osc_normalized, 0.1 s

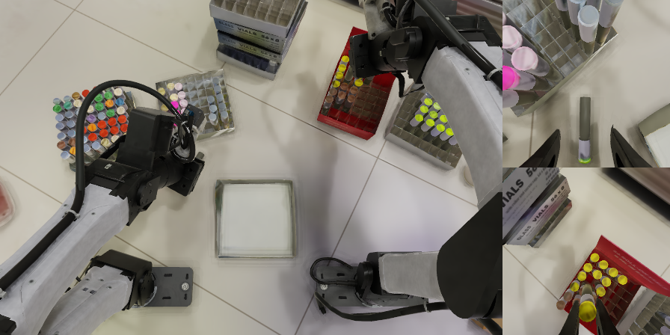R 390 -191 172, 54 13 -83, 22 -97 -1, 14. L 232 128 52, 43 -24 -87, -48 -88 0, 47. Camera 4 1 710, 31 1 -95, 0 -100 -1

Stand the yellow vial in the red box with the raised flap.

[0.005, -0.007, -0.013, -0.001, 0.001, -0.007, 0.85, 0.004, -0.002, -0.005, -0.009, -0.004, -0.003, 0.14]
